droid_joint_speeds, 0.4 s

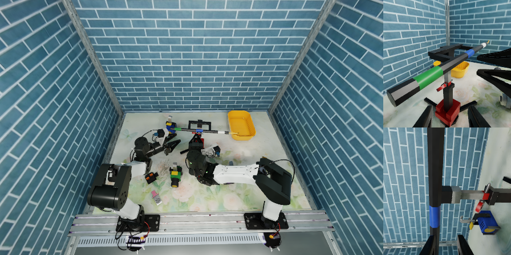R joints 64 104 62 37 67 91, 338 24 228, 100 -6 -5, -6 -7 -100, 27. L joints -7 90 31 60 53 -1, 353 126 206, 49 -87 2, -87 -49 0, 43. Camera -127 61 877, 64 -2 -77, -2 -100 1

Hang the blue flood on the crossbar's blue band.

[0.04, -0.02, -0.03, 0.00, 0.04, 0.01, 0.71, 0.00, 0.00, 0.00, 0.00, 0.00, 0.00, 0.53]
